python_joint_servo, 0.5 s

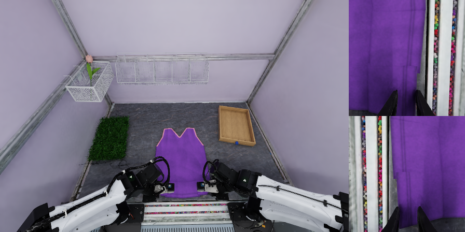R joints 56 58 27 -40 -13 -33, 84 -116 39, 0 40 -92, 100 0 1, 25. L joints -52 55 25 -43 13 36, 82 136 34, 0 -36 -93, -100 0 0, 25. Camera -51 57 790, 64 -1 -77, -2 -100 0
right.servo_j([0.974, 1.009, 0.478, -0.696, -0.221, -0.583])
right.gripper.move(0.025)
left.servo_j([-0.900, 0.960, 0.445, -0.753, 0.224, 0.637])
left.gripper.move(0.025)

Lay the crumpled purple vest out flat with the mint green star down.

right.servo_j([0.894, 0.903, 0.600, -0.931, -0.228, -0.597])
right.gripper.move(0.036)
left.servo_j([-0.781, 0.836, 0.577, -1.004, 0.242, 0.678])
left.gripper.move(0.036)
